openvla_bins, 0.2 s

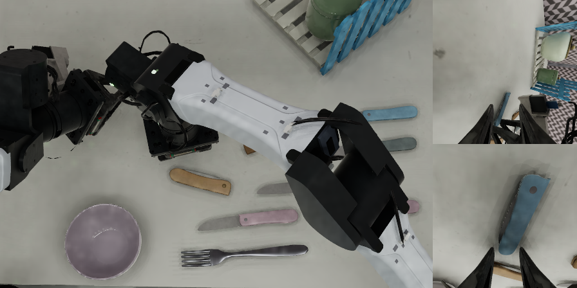R -52 6 885, 2 34 94, 97 -23 6, 35. L -153 -80 859, 57 -33 75, 49 -59 -64, 36. Camera 853, -1 -32 -95

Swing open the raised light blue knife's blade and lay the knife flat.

128 128 128 128 126 129 0 128 128 128 128 128 128 55
